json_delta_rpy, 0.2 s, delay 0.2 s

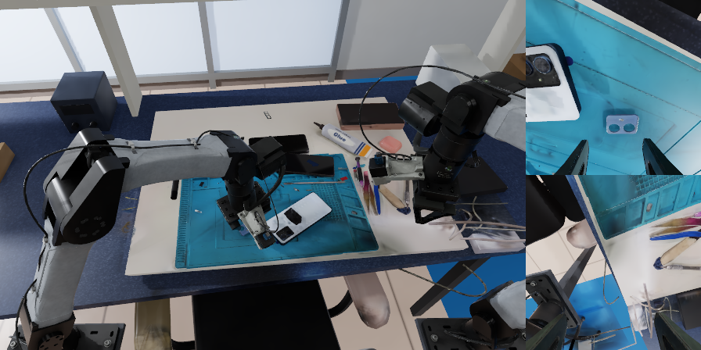R 208 -292 184, -2 -1 -100, 97 -26 -2, 82. L 256 50 44, 5 -6 -100, -48 87 -8, 51. Camera -157 19 710, 64 -1 -77, -1 -100 0

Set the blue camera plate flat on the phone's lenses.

{"right": {"position": {"x": 0.1, "y": -0.1, "z": 0.4}, "rotation": {"roll": 0.0, "pitch": 0.0, "yaw": -0.1}}, "left": {"position": {"x": -0.4, "y": 0.9, "z": -0.4}, "rotation": {"roll": 0.2, "pitch": 0.2, "yaw": 0.0}, "grip": 0.54}}
